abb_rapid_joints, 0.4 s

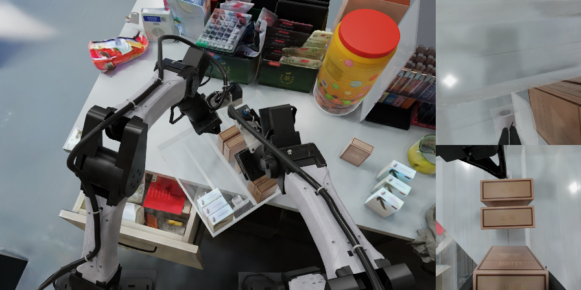R joints 12 75 49 -36 -9 -17, 298 -111 120, 42 26 -87, 52 -85 0, 54. L joints -21 131 103 -57 27 40, 402 -29 44, -8 -45 -89, -87 -40 28, 0. Camera -21 -42 860, 42 1 -91, 2 -100 0
T_ROB_R: MoveAbsJ [12.4,75.0,49.1,-36.2,-8.9,-16.6], vmax, fine, tool0;
T_ROB_R: g_MoveTo 54.4;
T_ROB_L: MoveAbsJ [-21.0,131.1,102.9,-56.9,27.5,40.1], vmax, fine, tool0;
T_ROB_L: g_MoveTo 0.0;

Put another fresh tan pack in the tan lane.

T_ROB_R: MoveAbsJ [12.3,78.7,49.4,-35.8,-8.3,-16.5], vmax, fine, tool0;
T_ROB_R: g_MoveTo 42.5;
T_ROB_L: MoveAbsJ [-20.6,133.6,102.2,-57.1,24.0,40.8], vmax, fine, tool0;
